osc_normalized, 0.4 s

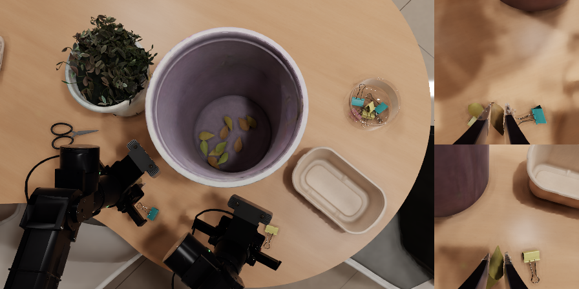R 411 15 62, 55 -28 -79, -41 -91 3, 16. L 476 244 58, 20 -28 -94, -75 -66 3, 15. Camera 452 13 857, 13 9 -99, 4 -100 -8

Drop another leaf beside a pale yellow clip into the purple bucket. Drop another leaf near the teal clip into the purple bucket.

[-0.002, -0.004, -0.002, 0.000, 0.000, 0.000, 1.00, 0.001, 0.000, -0.005, 0.000, 0.000, 0.000, 1.00]
